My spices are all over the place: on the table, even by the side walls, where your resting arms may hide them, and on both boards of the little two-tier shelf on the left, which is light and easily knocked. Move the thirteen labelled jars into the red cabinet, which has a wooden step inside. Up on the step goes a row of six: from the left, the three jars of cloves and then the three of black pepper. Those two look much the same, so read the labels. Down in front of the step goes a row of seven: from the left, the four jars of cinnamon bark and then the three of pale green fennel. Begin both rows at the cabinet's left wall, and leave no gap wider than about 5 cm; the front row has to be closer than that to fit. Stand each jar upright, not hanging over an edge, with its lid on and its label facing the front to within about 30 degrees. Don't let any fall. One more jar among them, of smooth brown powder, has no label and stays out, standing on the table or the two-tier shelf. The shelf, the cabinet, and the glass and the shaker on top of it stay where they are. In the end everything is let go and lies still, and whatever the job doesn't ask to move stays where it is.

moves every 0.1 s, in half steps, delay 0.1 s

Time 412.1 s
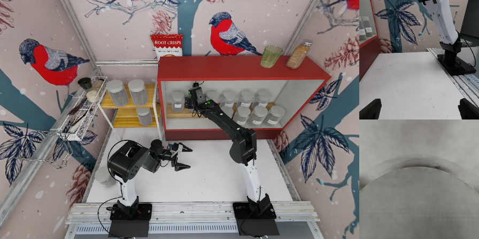C550 R523660426495553585600499507080 L516682335599501485485498401091

hold
R500498500501502498514
R500498500501502498512
R500498500500500500508
hold
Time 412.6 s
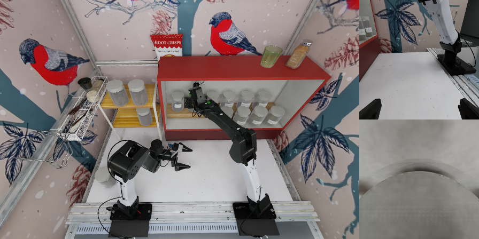C550 R523660426496552585600499505091 L516682335599501485485498401091

hold
R496502499
R499478480501500503500 L486512509499486508500
R502456462504502506500 L469522518499472514500
R508444436502502505500 L446522517498460521500
R512424415502502505500 L435510517502456522500
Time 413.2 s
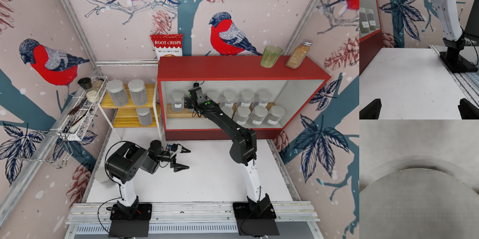C550 R524661424497554584600498505091 L511686336600506495495494400091

R506406403506498507500 L428508514501454524500
R503404400506494507500 L424514513499454525500
R508422410506486507500 L421522509494454526500
R513442423506480507500 L419526509492454527500
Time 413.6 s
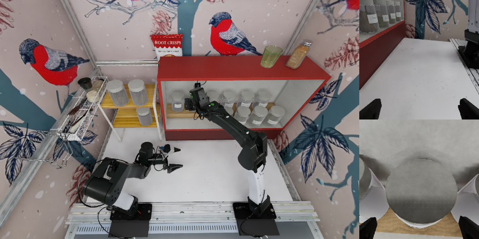C550 R523651413493551586600499508091 L501685338597515516517496402091

R533466433503474503500 L420524507490454526500
R547472441503470503500 L419524504488456525500
R557474443505466504500 L419522502486456525500
R564470446507464505500 L418522502486456525500
